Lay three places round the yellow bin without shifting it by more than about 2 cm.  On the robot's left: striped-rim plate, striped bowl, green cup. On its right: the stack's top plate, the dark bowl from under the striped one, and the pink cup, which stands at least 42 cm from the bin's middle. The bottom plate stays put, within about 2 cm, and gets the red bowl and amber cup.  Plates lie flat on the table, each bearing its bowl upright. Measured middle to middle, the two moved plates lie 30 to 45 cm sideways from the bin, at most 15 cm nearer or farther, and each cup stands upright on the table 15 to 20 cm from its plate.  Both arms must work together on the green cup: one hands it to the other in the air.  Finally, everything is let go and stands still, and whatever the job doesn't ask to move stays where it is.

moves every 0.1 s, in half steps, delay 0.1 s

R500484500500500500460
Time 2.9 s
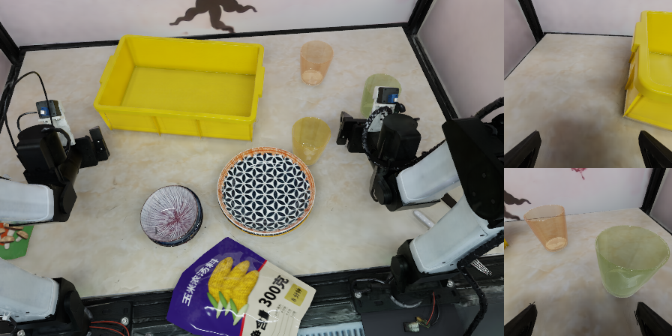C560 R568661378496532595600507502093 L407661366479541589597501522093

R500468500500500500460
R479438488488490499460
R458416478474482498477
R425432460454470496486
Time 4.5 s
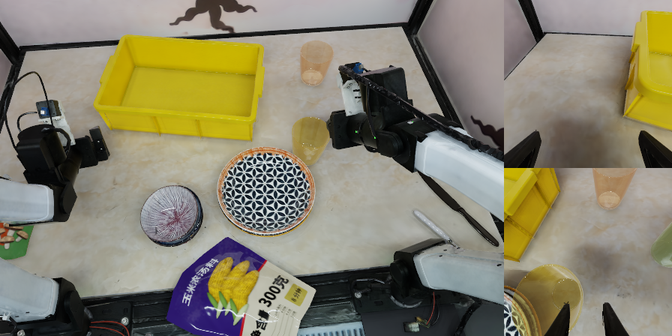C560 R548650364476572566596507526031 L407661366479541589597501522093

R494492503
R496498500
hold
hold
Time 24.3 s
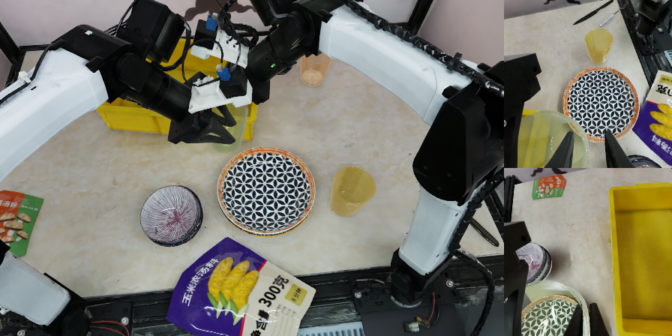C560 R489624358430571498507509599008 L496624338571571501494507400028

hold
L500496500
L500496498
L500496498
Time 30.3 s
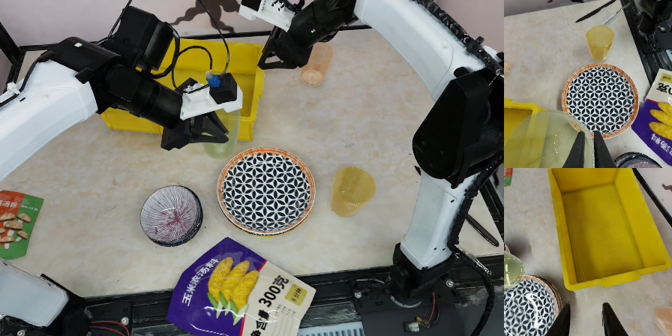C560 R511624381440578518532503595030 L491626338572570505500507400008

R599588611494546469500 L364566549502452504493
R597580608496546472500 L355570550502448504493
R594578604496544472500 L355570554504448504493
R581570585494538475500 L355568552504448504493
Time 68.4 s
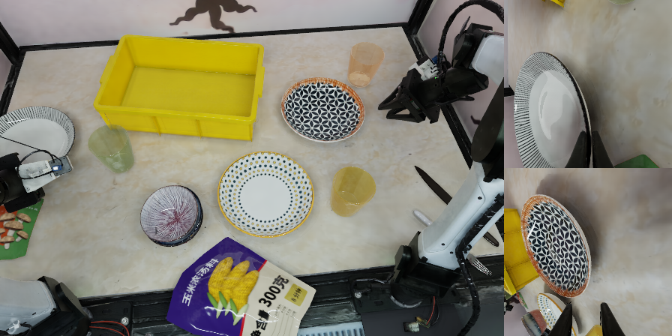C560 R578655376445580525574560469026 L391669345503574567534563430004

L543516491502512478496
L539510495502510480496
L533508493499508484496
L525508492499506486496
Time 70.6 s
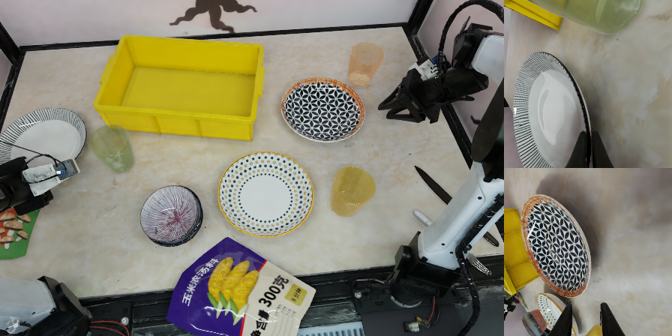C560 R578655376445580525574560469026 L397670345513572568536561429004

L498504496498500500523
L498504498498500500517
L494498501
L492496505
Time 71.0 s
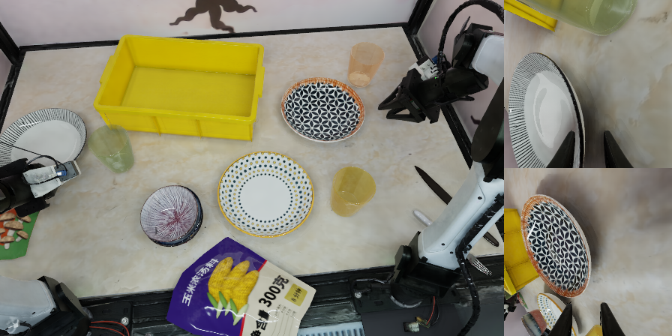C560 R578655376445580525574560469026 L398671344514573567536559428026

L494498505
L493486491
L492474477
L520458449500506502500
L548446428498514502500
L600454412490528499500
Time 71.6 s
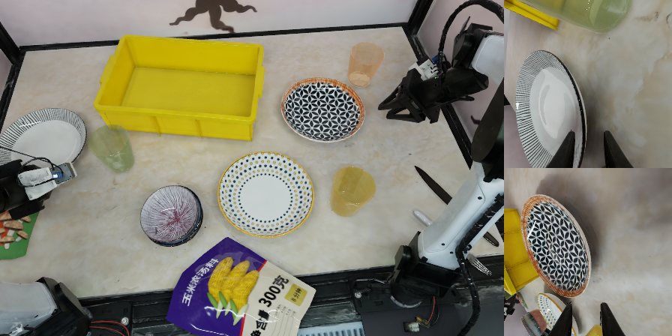C560 R578655376445580525574560469026 L397666340512573568533561428026

L639476401480538494500
L666496391471544490500
L672506386467544489500
L660506381462538493500
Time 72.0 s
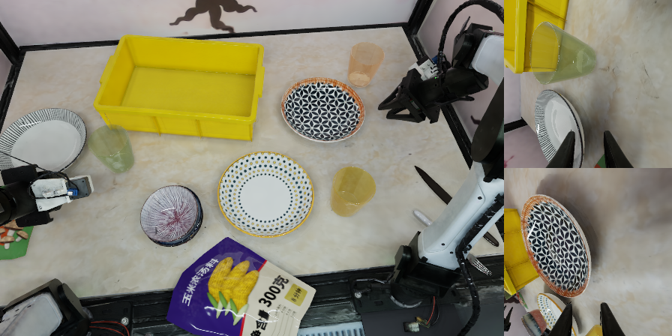C560 R578655376445580525574560469026 L416655330522573565515563424026

L650506382460534495500
L634506387458526497500
L617498397462520499500
L587490423470508502500
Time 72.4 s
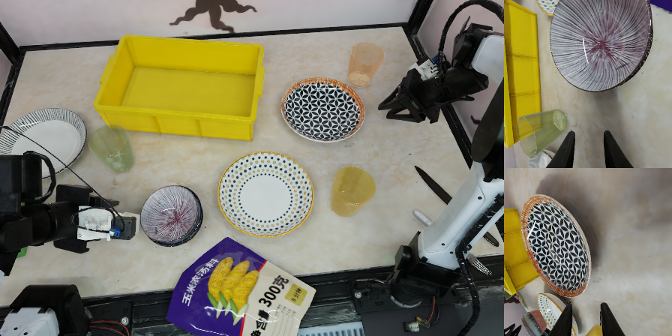C560 R578655376445580525574560469026 L444653313540580545488553416026

L565486447478498502500
L543488469484488503500
L534490481488488503500
L517496493492486503500
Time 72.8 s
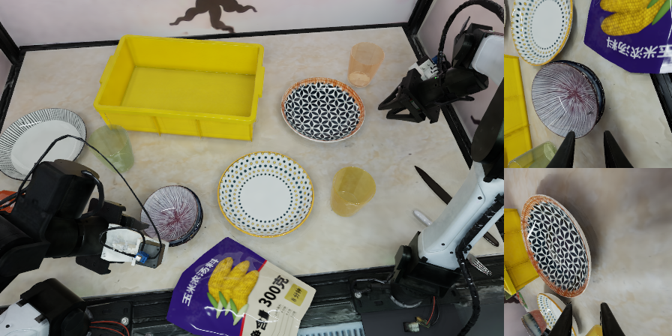C560 R578655376445580525574560469026 L458650302544584531477545414026

L504496504496484502500
L495498508498486500500
L497496508498490500500
L500496506500492500500
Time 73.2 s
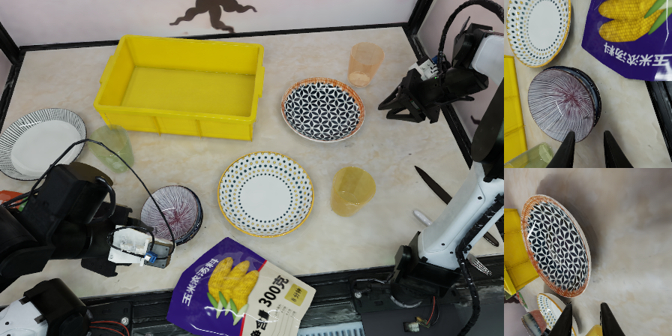C560 R578655376445580525574560469026 L459650301542585531479542412026

L500496506500494500500
L500498504
L502498504
hold
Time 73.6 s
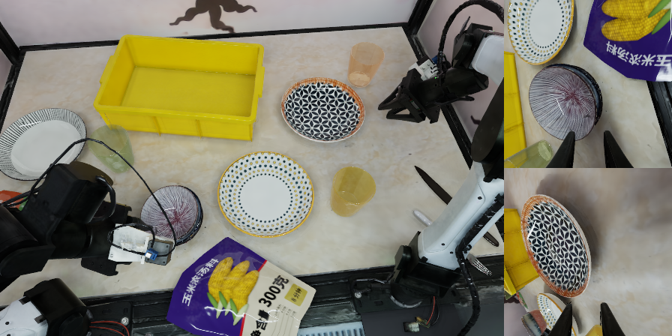C560 R578655376445580525574560469026 L459650302541585531482542411026

hold
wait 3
L508510503
L514524503498500496500
L520538506
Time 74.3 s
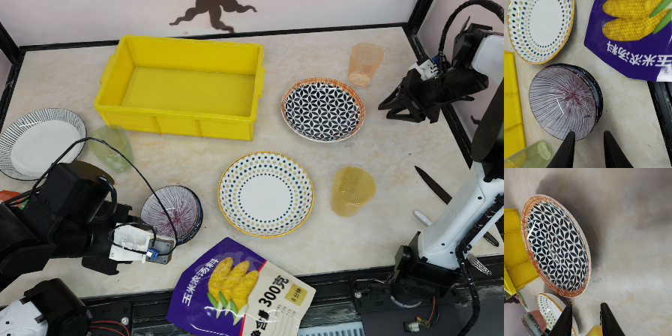C560 R578655376445580525574560469026 L459650302541585532482542411026

L520554506494500496500
L518552503494500498500
L518540505
L516528503499500494500
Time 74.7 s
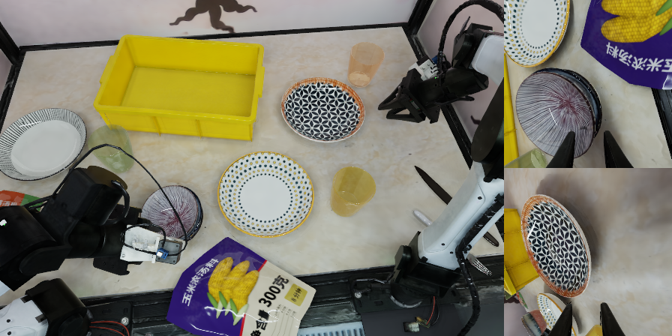C560 R578655376445580525574560469026 L461656303541586530482540410026

L514526501
L508524499
L508524497
L504522496
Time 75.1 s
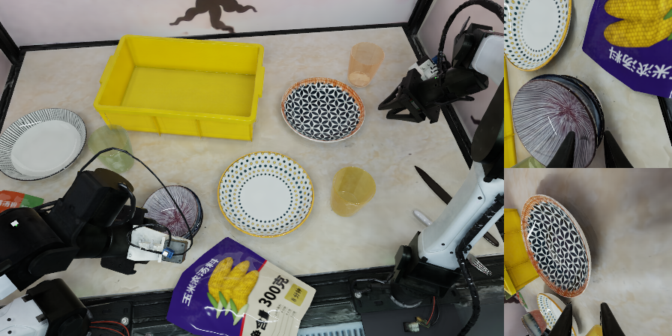C560 R578655376445580525574560469026 L463658304543585531483541410026

L502520496
L498518496
L499518494
L499518494
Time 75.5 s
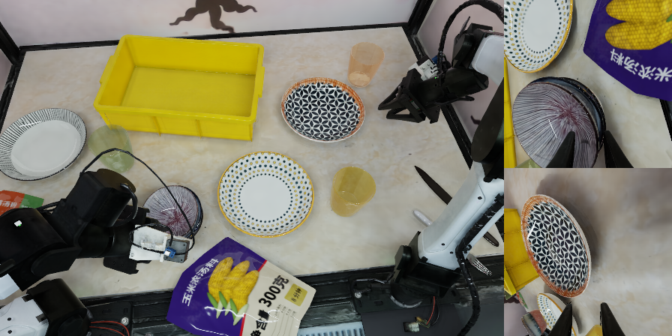C560 R578655376445580525574560469026 L464658304544584531484541410026

L497518494
L499514494
L500508496
hold
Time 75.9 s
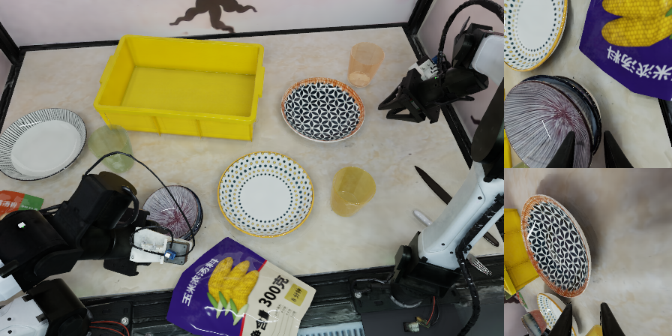C560 R578655376445580525574560469026 L463660304543585530483540410026

hold
hold
hold
R477498486500496498500 L500500498498502498474
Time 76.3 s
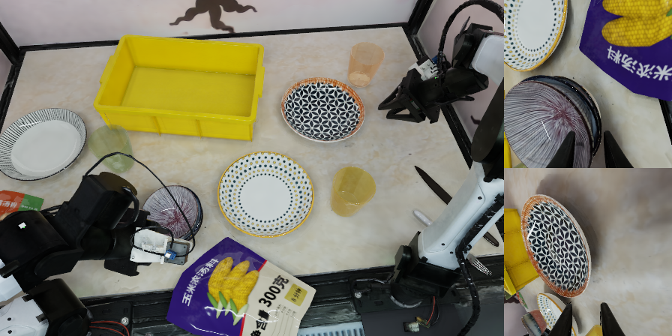C560 R578655376445580525574560469026 L464660304543585530483540410026

R456496474502492494500 L500500498498502498474
R433492460507488489500 L500500498498502500490
R419478459513484485500
R403468454520480480500 L500480500
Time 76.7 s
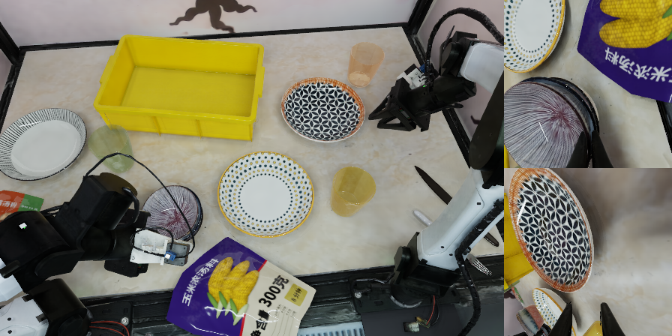C560 R570658370445581520576558471026 L464661303544585529483540410003

R392470449522478478500 L500462500
R379476440520476476500 L498428500
R375478439520478476500 L498396504502500498497
R378480444522480476500 L464384525504482498497
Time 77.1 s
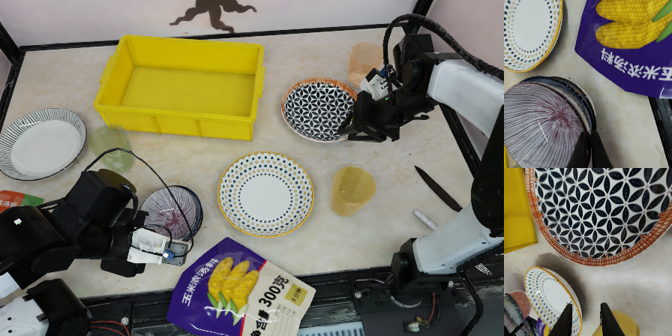C560 R550655358451586516585551490026 L463657302543586526482537409003

R380482446522484476500 L425392538502466500497
R380482448522486476500 L382418546496450506497
R380480450524486476500 L364432545493446509497
R378478452524488478500 L364446549491448509497
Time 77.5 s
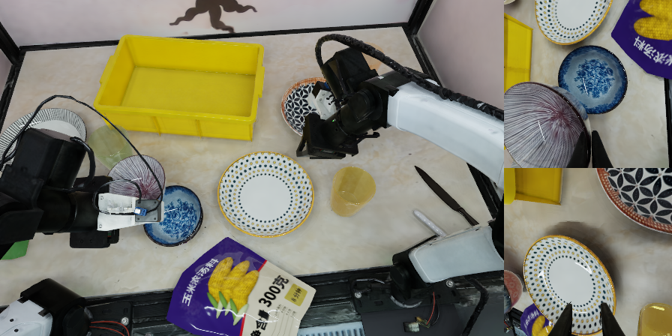C560 R528654344460591513591539512026 L451641311536586537506537407003

R375470458526490480500 L369454555491454507497
R369466463528490480500 L378468570494460505497
R369470459526490480500 L383476583498462506497
R379472458524490480500 L391490599500462506497
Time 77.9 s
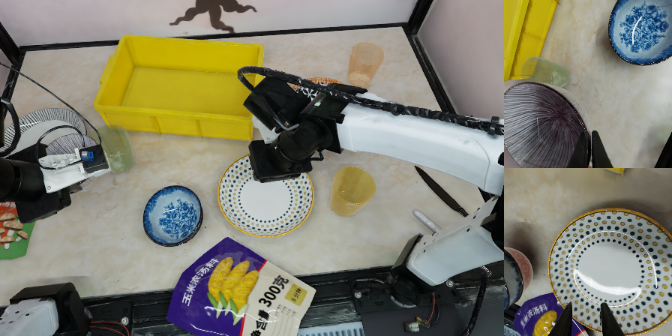C560 R503652330469594515591524533026 L425637322518591538540528413003

R389474461522490482500 L392500616503456506497
R416476473519494486500 L395514630507450511497
R437478481517498487500 L390526637509440515497
R451482486515498489500 L394538638509436517497
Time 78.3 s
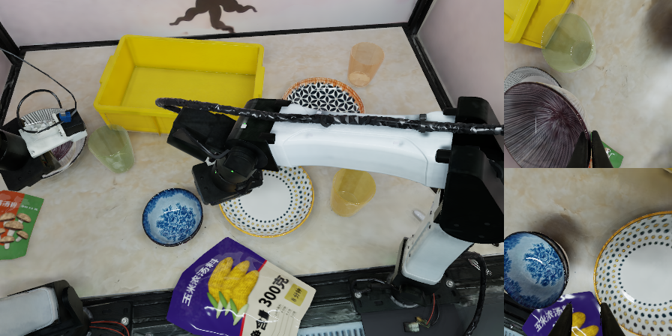C560 R487650323475595518589515543026 L413643336512593535555523420003

R451480484513498489500 L394540636509432517497
R465484491511500493500 L410540615511442517497
R484486501508502497500 L426538594513452517497
R501488508508504499500 L449532562515468515497
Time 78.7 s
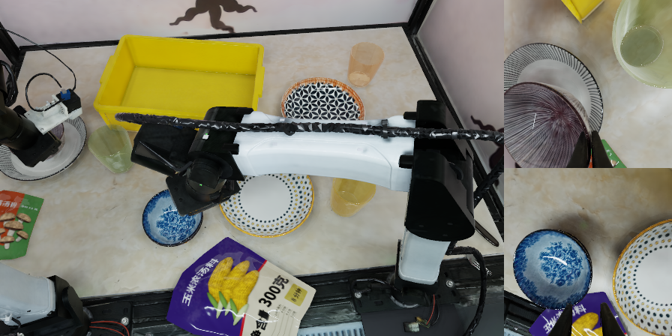C560 R479649319480596520588509547026 L402656352499595531574522436003

R501486512508506501500 L461528541513478513497
R497484512508504503500 L474524526511486511497
R495484512508504505500 L479524516507490511497
R493484509506504504500 L481516514505494508497
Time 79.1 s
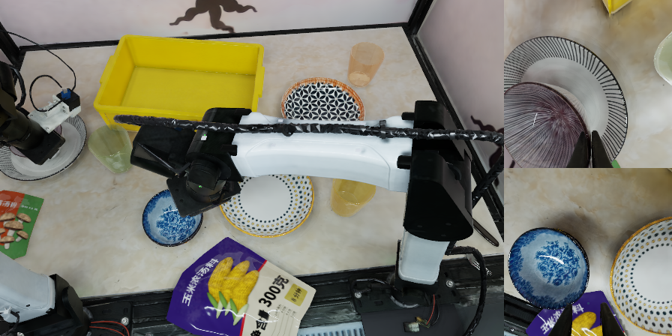C560 R480650319481596522588507546026 L398662356494594534579526444003

R493486507506502504500 L483510515505494510497
R494488503 L483506513505496508497
R496492502 L485508509503496508497
R496494500 L488506505501496508497
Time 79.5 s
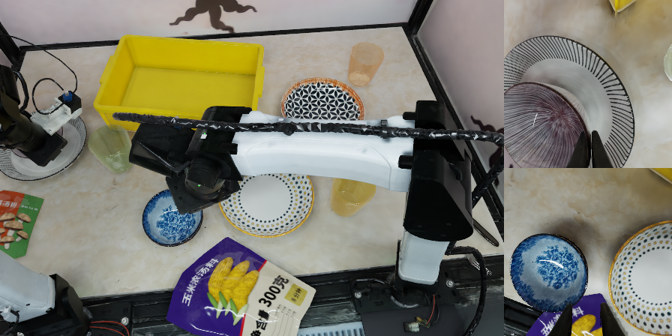C560 R480649321481595524589506545026 L398664358493593536579528445003

R496494498 L488506503499496508497
R496496498 L488506501500496506497
R496496498 L488504501500496506497
R498496498 L488504499498496506497
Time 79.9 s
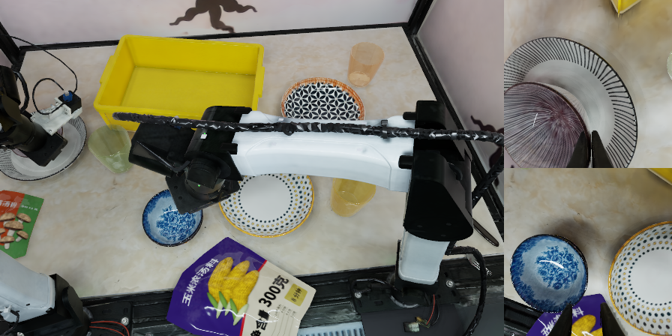C560 R480648321481595524589506545026 L397664358492592538579529446003

R498496498 L490504499498496506497
R498496500 L490504499498496506497
L492504499498496504497
L496502498
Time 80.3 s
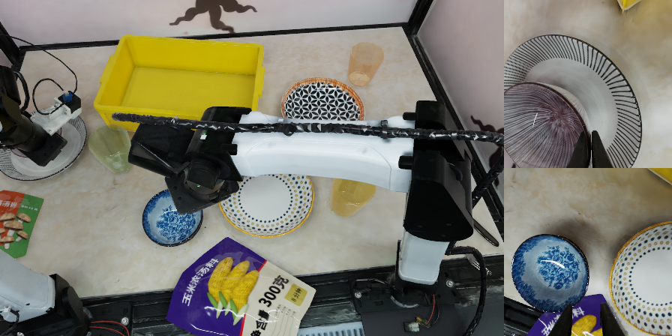C560 R480648320481595524589506545026 L396664358490592537579530446003

hold
hold
hold
hold
